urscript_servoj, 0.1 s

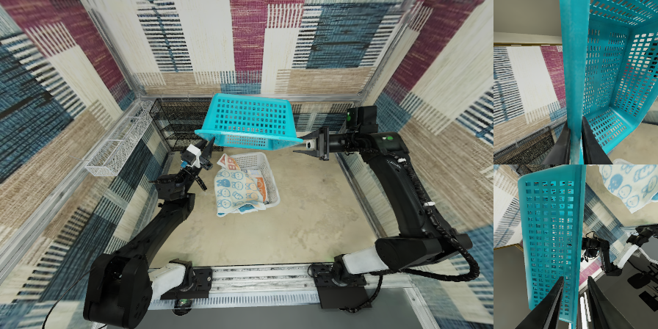R joints 6 89 105 -54 -71 99, 323 -112 434, 16 97 -20, -73 -2 -68, 35. L joints -9 72 44 66 27 8, 350 171 446, 64 -56 53, -41 -83 -38, 13. Camera -42 58 793, 63 -1 -78, -3 -100 -1
servoj([0.0973, 1.5502, 1.8391, -0.9462, -1.2461, 1.7249]) # right
rq_move(160) # right
servoj([-0.1658, 1.2631, 0.7648, 1.1588, 0.4674, 0.1448]) # left
rq_move(220) # left

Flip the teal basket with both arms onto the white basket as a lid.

servoj([0.1007, 1.5542, 1.8392, -0.9699, -1.2433, 1.7181]) # right
rq_move(159) # right
servoj([-0.1658, 1.2631, 0.7650, 1.1568, 0.4674, 0.1448]) # left
rq_move(255) # left
